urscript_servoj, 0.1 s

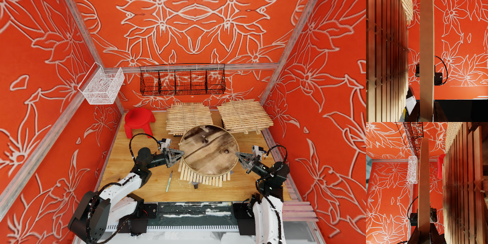R joints -23 23 10 15 -72 92, 206 -218 232, 66 75 1, 1 1 -100, 9. L joints -26 60 19 41 49 -90, 212 62 238, 26 -97 1, -1 1 100, 15. Camera -159 35 909, 66 2 -75, 0 -100 -3
servoj([-0.4039, 0.4055, 0.1818, 0.2603, -1.2555, 1.5980]) # right
rq_move(229) # right
servoj([-0.4529, 1.0499, 0.3298, 0.7231, 0.8607, -1.5664]) # left
rq_move(214) # left

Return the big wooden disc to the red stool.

servoj([-0.4040, 0.4055, 0.1793, 0.2554, -1.2560, 1.5841]) # right
rq_move(237) # right
servoj([-0.4553, 1.0519, 0.3076, 0.7425, 0.8497, -1.5687]) # left
rq_move(255) # left
